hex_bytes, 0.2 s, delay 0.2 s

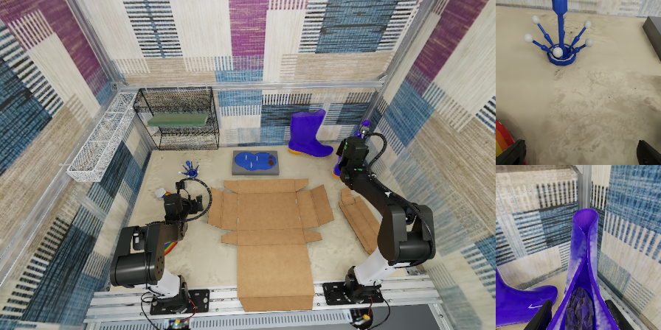R 440 616 622, 50 19 84, 86 1 -51, 43. L -266 819 483, 3 49 87, 100 -9 1, 93. Camera 878, -1 77 63, 100 1 0

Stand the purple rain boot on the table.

7F7802800800800800FFF800800800800800800000
